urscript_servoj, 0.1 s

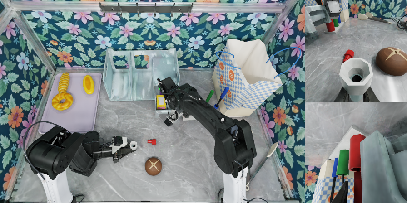R joints 29 119 100 -62 35 -104, 427 -178 114, 38 -44 -81, 76 65 0, 35. L joints -17 114 19 74 58 20, 253 76 44, 19 -96 -22, -98 -19 0, 21. Camera -5 -2 853, 53 -1 -85, 0 -100 1
servoj([0.5040, 2.0799, 1.7536, -1.0860, 0.6087, -1.8095]) # right
rq_move(160) # right
servoj([-0.2994, 1.9884, 0.3356, 1.2848, 1.0210, 0.3438]) # left
rq_move(196) # left

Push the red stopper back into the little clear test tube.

servoj([0.5439, 2.0403, 1.8352, -1.2336, 0.5808, -1.7210]) # right
rq_move(156) # right
rq_move(226) # left
